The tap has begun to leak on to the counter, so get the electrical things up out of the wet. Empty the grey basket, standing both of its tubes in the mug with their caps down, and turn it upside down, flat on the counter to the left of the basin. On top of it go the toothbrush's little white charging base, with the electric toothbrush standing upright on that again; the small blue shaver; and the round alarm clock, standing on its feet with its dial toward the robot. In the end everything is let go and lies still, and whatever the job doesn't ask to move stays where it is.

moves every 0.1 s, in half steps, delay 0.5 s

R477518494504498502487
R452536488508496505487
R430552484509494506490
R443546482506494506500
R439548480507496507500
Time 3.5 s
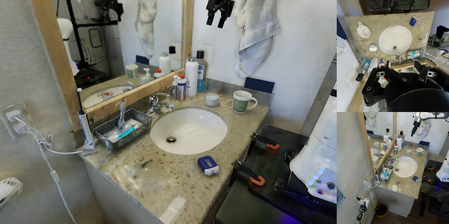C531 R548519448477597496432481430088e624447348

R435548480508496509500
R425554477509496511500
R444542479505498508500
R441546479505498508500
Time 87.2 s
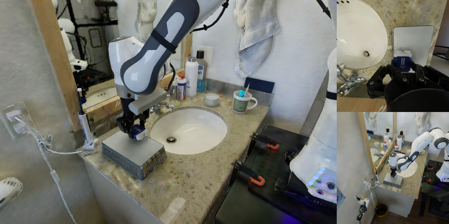C531 R471607391503600503437504422061e560472361

R496502501
hold
R504500499
R506500498
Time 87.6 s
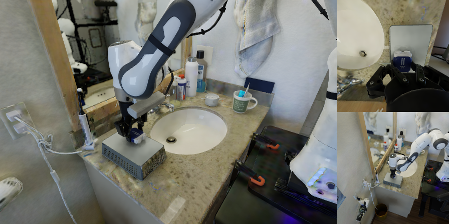C531 R468611389501600500439501421061e558474361

R506500498
R506500498
R506500498
R506500498
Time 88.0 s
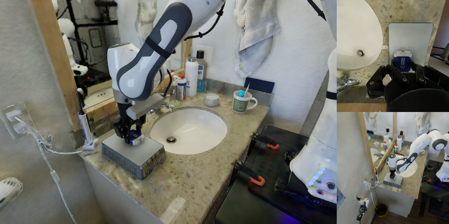C531 R467611389500600500440500420061e557475361

R506500498
R506500498
R506500498502500499517
R506500498502500499517
R506500498502500499517
R504500499500500500511
hold
R500496500
R498496501
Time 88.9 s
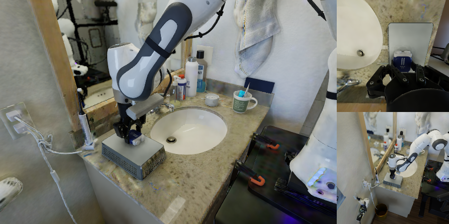C531 R467612389500600499439500420066e557475362

R498496501
R498496501
R498496501
R498496501
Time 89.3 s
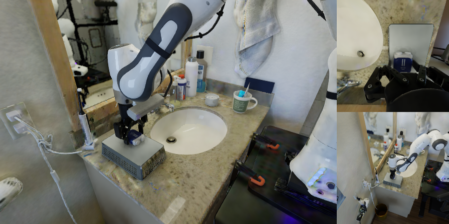C531 R468612389501600499439500420078e558474361

R498496501
R502460499
R502426496
R490412495507500507483
R480412494510500512483
R461436495519500521486
R444460498526500529495
R429480501530502535500
R422490501532502539500
R417492504532502539500
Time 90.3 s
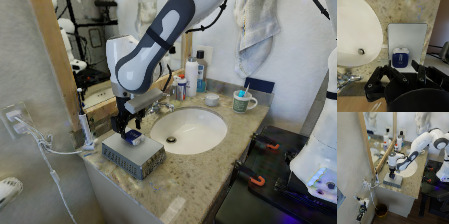C531 R465604389497600500440498420070e560472360

R411494506532502539500
R411498506530502538500
R418500506526500533500
R427502505523500528500
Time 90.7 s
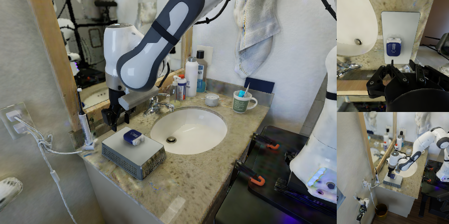C531 R454595388479597512441498419060e562469355

R444504506518500520500
R447502506515500516500
R448500505514500515500
R448498505514500515500
